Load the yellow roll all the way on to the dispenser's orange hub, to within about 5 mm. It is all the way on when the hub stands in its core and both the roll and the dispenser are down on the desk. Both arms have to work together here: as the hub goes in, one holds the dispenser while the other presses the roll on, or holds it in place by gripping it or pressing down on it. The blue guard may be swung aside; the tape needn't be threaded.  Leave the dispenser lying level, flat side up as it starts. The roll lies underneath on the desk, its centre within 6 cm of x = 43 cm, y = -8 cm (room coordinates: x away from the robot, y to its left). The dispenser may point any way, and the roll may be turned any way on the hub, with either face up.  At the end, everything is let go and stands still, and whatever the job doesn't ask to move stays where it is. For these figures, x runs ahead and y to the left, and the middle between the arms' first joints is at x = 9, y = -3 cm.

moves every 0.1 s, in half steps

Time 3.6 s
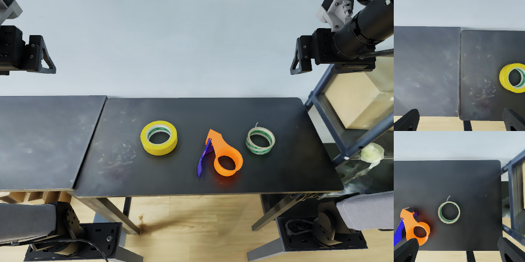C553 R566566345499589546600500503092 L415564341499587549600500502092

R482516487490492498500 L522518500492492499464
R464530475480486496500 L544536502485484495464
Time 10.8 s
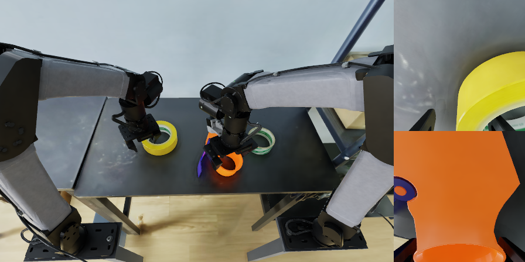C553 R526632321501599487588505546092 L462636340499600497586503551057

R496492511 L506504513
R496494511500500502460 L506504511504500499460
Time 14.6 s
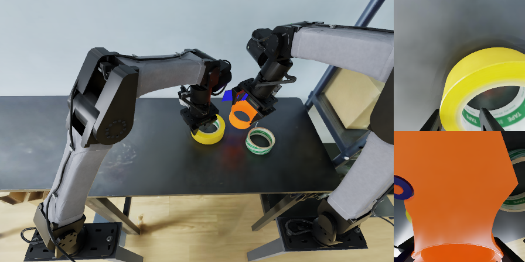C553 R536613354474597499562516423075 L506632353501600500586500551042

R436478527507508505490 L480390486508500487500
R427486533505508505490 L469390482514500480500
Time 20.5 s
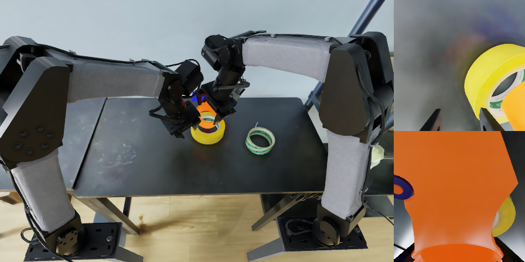C553 R511620360473596503560519423075 L498629349524596514582473549042

R506506489 L503504505
R508506489 L504502503
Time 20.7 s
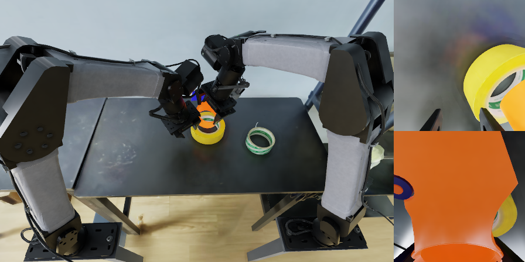C553 R511620360473596503560520423075 L498629349524596514582472549042

R508506487 L502504502
R508506487 L502504500
R508506487 L502504500
R508506487 L502504500
R508506487 L502504500
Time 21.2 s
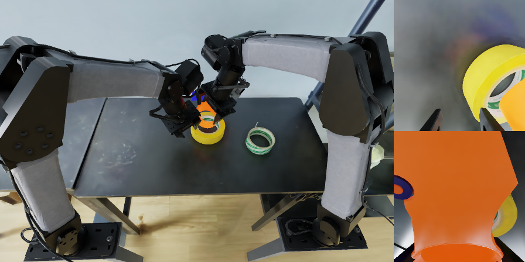C553 R511621360473596503560520423075 L498629350524596514582472549042

R508506487 L502504500
R508504487
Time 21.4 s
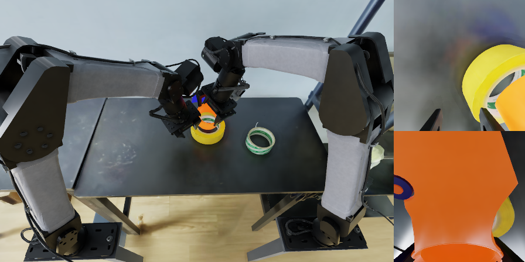C553 R512622359474596502561518422075 L498629350525596514582471549042

R505498493
R500492498
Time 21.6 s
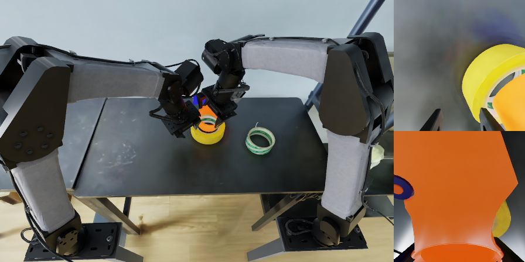C553 R512623358474597501561517422075 L498629350525596514582471549042

R500486500
R500486500
R500488500
R500488500
R500488500
R500488500
R500488500
R500488500
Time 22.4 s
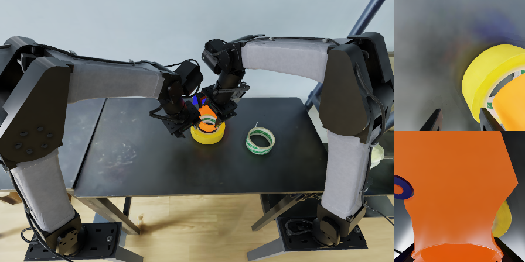C553 R512623358474597501561517422075 L498629350525596514582471549042

R500488500
R500490500
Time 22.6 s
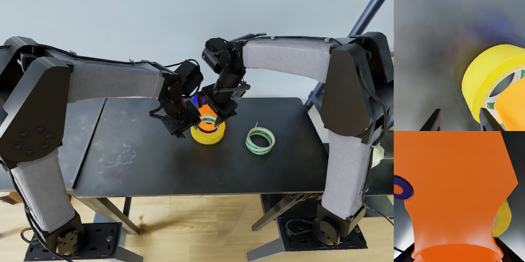C553 R512622359474596502561518423075 L498629350525596514582471549042

R500496498
hold
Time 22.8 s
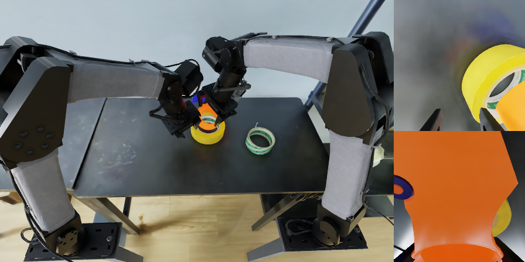C553 R512621359473596503560519423075 L498629350525596514582471549042

hold
hold
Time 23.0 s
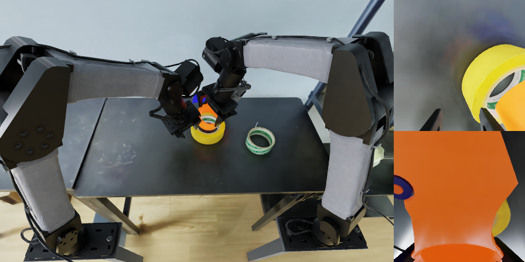C553 R512621358474596502561519423075 L498629350525596514582471549042

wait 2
L500506500
L498510500
L498512500
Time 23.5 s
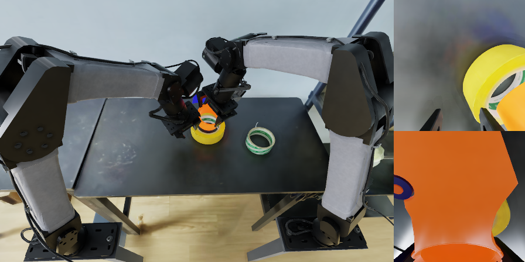C553 R512621358474596502561518423075 L498630349525596514582471549042

L500514500
L502514502
